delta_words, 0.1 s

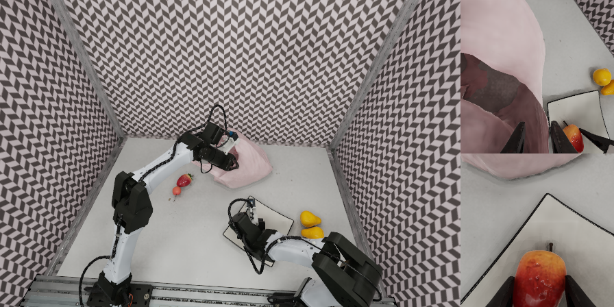R 94 832 381, 2 68 73, 100 -3 0, 49. L 31 697 554, 63 74 24, 67 -36 -65, 25. Camera 881, 2 75 66, 100 -2 0

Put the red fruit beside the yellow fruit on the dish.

R left 4 up 4 near 1 ccw 1 tipleft 1 close 42 L up 1 away 1 tipaway 0 open 1
